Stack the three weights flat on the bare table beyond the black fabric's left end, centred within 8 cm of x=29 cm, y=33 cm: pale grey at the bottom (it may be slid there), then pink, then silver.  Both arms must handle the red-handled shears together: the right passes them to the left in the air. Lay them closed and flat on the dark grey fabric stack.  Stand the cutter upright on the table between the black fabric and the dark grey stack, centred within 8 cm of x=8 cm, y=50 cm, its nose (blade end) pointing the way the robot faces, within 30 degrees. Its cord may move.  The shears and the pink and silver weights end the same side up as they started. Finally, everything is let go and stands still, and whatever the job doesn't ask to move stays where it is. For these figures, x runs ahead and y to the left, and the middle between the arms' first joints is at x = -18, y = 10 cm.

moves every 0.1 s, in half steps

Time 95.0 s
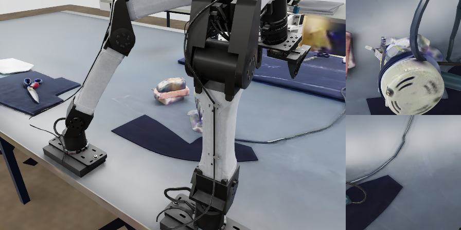C529 R566559418529592528569500428094 L527575463504594533550527418094

hold
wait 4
L504504499
L507508500
L516518502497500499500
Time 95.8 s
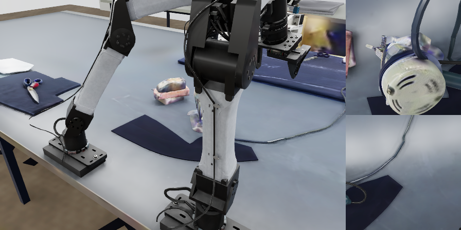C529 R566559418529592528569500428094 L527575463503594533550528418094

L526528502
L526536507
L525538510
L518536512
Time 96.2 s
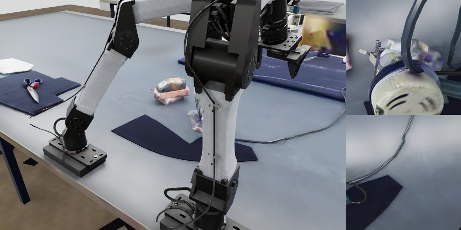C529 R566559418529592528569500428094 L529580464501594533550528418094

L512540514496500498500
L509536513
L508530516498502497500
L505522516
